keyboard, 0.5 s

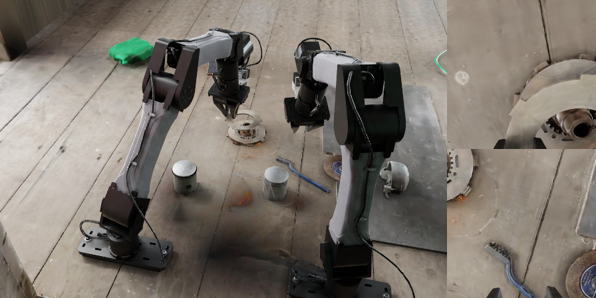R 202 676 865, 0 94 34, 100 -2 7, 34. L 23 735 1005, 7 99 13, 90 -1 -43, 21. Camera 787, 0 66 76, 100 0 0

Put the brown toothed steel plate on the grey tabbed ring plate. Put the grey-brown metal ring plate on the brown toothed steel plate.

R> d6 r3 s9 x1 L> d10 f5 w2 q1 x11
